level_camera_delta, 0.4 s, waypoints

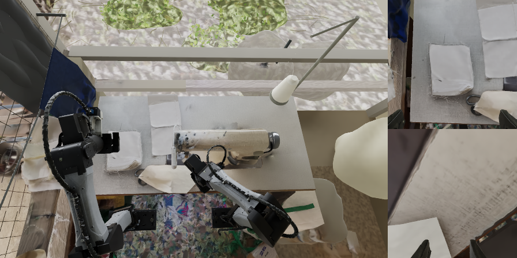R 73 984 137, -7 100 2, 59 5 -80, 41. L -286 708 245, -4 87 49, 100 2 5, 93. Camera 1018, 4 93 38, 100 -4 0

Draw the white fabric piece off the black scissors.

R487514501497500504499
